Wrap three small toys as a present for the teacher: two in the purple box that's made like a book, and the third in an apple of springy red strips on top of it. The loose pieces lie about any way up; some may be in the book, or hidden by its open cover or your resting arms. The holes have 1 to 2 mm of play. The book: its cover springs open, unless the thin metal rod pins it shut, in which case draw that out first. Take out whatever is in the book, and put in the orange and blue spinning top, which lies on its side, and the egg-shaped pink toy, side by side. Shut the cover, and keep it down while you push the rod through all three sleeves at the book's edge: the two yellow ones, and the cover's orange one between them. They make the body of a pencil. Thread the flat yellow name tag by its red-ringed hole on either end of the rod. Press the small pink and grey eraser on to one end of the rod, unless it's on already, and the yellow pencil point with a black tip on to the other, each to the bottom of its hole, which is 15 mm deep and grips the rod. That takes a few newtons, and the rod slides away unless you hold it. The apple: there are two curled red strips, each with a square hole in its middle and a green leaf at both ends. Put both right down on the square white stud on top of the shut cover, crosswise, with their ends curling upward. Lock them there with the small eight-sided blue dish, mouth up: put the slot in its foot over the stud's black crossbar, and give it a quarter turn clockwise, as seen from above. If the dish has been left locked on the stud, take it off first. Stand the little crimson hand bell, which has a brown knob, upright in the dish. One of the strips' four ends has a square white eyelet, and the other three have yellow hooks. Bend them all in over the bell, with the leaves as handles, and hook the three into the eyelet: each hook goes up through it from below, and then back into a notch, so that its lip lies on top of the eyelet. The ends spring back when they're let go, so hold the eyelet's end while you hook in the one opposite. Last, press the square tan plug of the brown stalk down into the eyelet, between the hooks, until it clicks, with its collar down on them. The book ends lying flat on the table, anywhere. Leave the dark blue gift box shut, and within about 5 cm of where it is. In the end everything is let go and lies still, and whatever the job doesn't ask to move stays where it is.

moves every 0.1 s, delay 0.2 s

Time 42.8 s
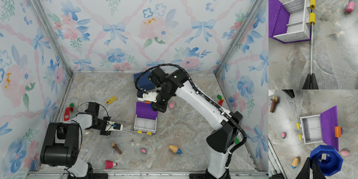C552 R527672352478597505532503595005 L477713345573568511484531406002

R539503514505512501496
R539505513505512501496
R538507513505511500496
R538508513505511500496
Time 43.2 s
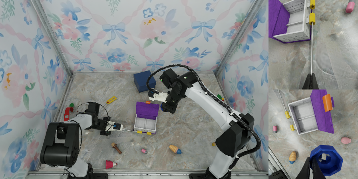C552 R540678354482598505544503590005 L477713345573568511484531406002

R537510514505511500496
R538512513504511500496
R526505512505507501496
R523508511505506501496
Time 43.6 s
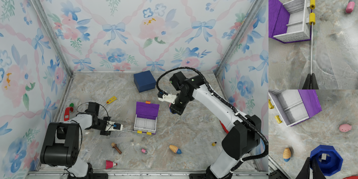C552 R553685355486599505556504583005 L477713345573568511484531406002

R522513511506505501496
R527521510505506500496
R521526511505504500496
R511526512507502501496
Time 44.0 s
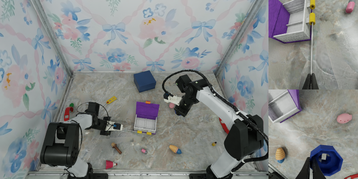C552 R561693356488599504562504578005 L477713345573568511484531406002

R503523512508499502496
R501515512508499502496
R500511513507499502496
R499509512507499502496
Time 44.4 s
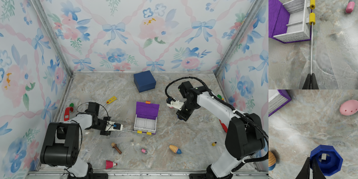C552 R564703356489599504564504577005 L477713345573568511484531406002

R500510509505499502496
R501510507504499501496
R501508508504499501496
R501508507503499501496
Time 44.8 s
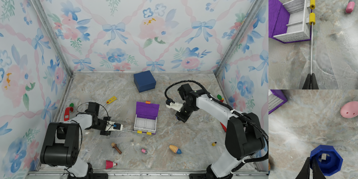C552 R563707357488599508564502577005 L477713345573568511484531406002

R501509506
R502510506
R502508505
R502505505
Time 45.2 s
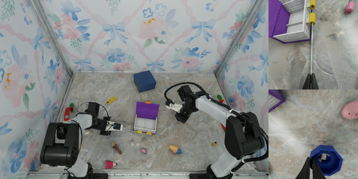C552 R563709357488599508564501577005 L477713345573568511484531406002

R501502505
R501500505
R502500504
R502500504
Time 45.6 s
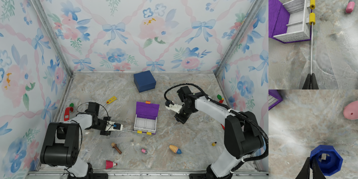C552 R563710358488599509564501577005 L477713345573568511484531406002

R502500504
R502500503
R502500502
R501500502
R500501500
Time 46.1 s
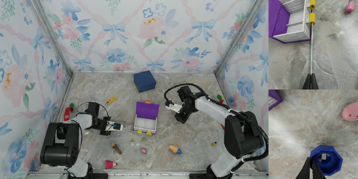C552 R563710359487599510563500578005 L477713345573568511484531406002

R500501500
hold
hold
hold
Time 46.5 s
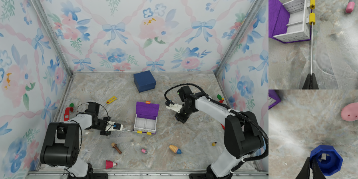C552 R564711359487599510563500578005 L477713345573568511484531406002

R499506500497500503496
R499510500495500505496
R498512500494500507496
R496509500496500506496
R494506500498499506496
R494504500499499505496
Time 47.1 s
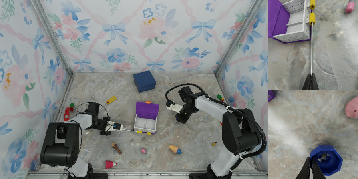C552 R565715359484599505564506577005 L477713345573568511484531406002

R495506499499499504496
R496508499499499503496
R496507499
R497504499
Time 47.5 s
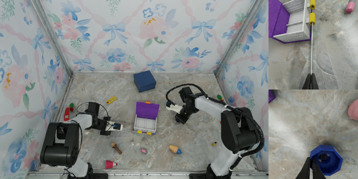C552 R564717359482598504563508577005 L477713345573568511484531406002

R497501499
R497499499
R497499499
R497499499
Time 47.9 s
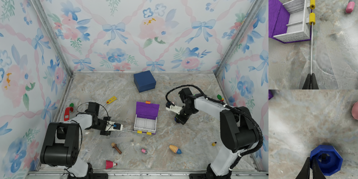C552 R564718359481598504563508577005 L477713345573568511484531406002

R498499499
R498499498
R498500499
R498500499
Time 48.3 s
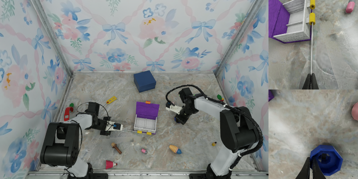C552 R564718359481598504563509577005 L477713345573568511484531406002

R498500499
R498500499
R498500499
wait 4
R501500499499500500515
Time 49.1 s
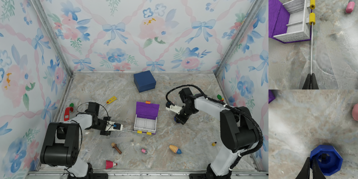C552 R563718359480598504563510577005 L477713345573568511484531406002

R501500499499500499515
R501500499500500499512
R502500500
R503500501
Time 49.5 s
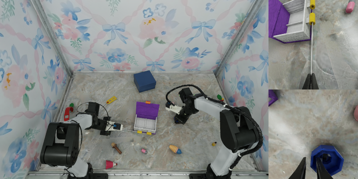C552 R563718359479598503563511577018 L477713345573568511484531406002

R503500501
R503500501
R502500501
R503500501
R502500501
R502500501
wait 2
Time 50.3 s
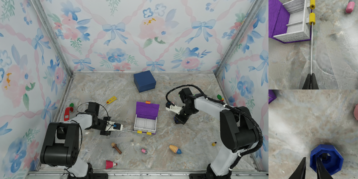C552 R563718359480598503563510577018 L477713345573568511484531406002

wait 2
R501492500
R503485500
R505478499
R506472500
R505466502502500500500
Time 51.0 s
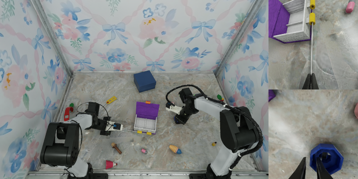C552 R564717357481598502563511577018 L477713345573568511484531406002

R505463501
R499459487500499497509
R494455474499499495509
R491461462498499493516
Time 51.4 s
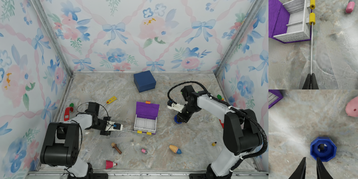C552 R565709357481598503563510577022 L477713345573568511484531406002

R487470456497500492511
R491481459496501492506
R494494457495503491513
R495501455495504491513
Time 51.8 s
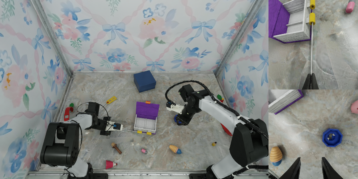C552 R561699346487599502560506580038 L477713345573568511484531406002

R495502456496503491507
R494504458497503491508
R494506463498504492507
R495508467498505493500
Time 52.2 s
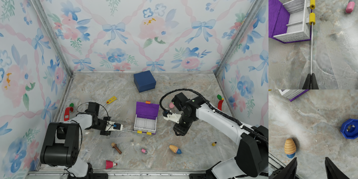C552 R558701333496600498559504580054 L477713345573568511484531406002

R497506475499505494500
R498505482500505495500
R498505486500504496500
R498505487500503497500
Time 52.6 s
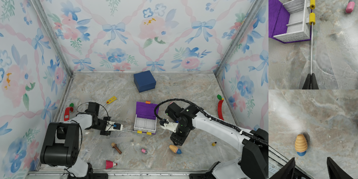C552 R555704324503600495560502580057 L477713345573568511484531406002

R498504490500503498500
R498504491
R498503492
R497503492501501499500
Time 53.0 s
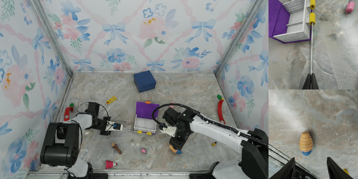C552 R555706320506600494561501579057 L477713345573568511484531406002

R496502493
R497501495
R499500497
R499498498
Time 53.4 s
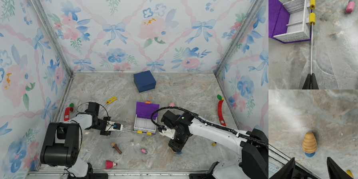C552 R554708318506600494561501579057 L477713345573568511484531406002

R499498499
R499497499
R499497499
R500498499
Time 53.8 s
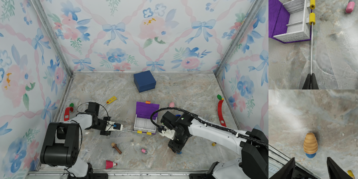C552 R554708318506600494562501579057 L477713345573568511484531406002

hold
hold
hold
hold
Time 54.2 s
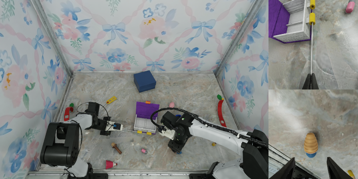C552 R554708318506600495562500578057 L477713345573568511484531406002

R502508498501500502500
R503515498503500504500
R503519498504499506500
R499517503505499507500
R494514507505499507500
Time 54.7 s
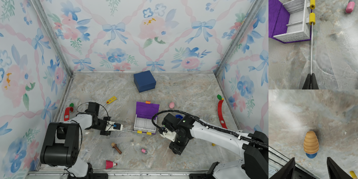C552 R556711315506600495562500578057 L477713345573568511484531406002

R493511508504499505500
R493510508503499504500
R494510507502499503500
R496511505502499503500
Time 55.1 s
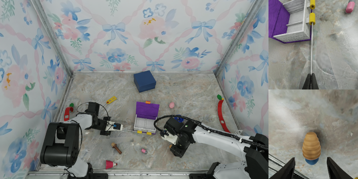C552 R556715315502600499562500578057 L477713345573568511484531406002

R497512504
R497509504
R496506505
R497504505
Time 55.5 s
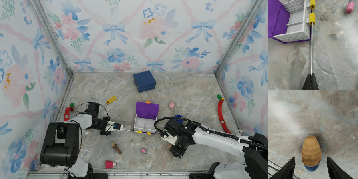C552 R556717315501600500562500578057 L477713345573568511484531406002

R498504503
R499504502
R499504502
R499504502
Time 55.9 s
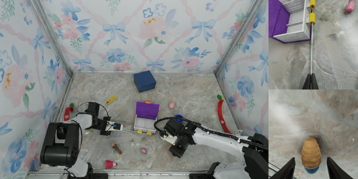C552 R555717316500600501562500579057 L477713345573568511484531406002

R499502501
hold
hold
hold
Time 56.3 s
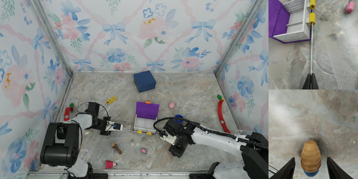C552 R555718317500600501561500579057 L477713345573568511484531406002

R500500500499500500471
R500500499499500500471
R499500499499500500484
R499500499499500500494
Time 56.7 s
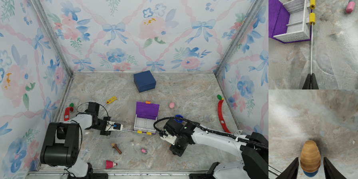C552 R555718317500600501561500579034 L477713345573568511484531406002

R499500499499500500494
R499500499499500500494
R499500499499500500504
hold
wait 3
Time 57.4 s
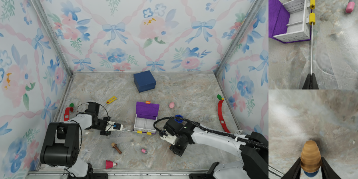C552 R555718317500600500561500579034 L477713345573568511484531406002

R500493500
R500486500
R500479501
R500474504
R500469505503498500500
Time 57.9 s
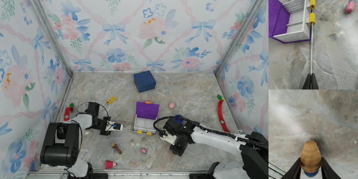C552 R555717316500600497561502579034 L477713345573568511484531406002

R500466507504496500500
R496462512504488499500
R493460516504481499500
R490463519504476498500
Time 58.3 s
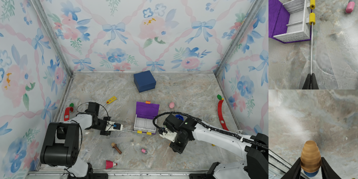C552 R553709318499600498558502581034 L477713345573568511484531406002

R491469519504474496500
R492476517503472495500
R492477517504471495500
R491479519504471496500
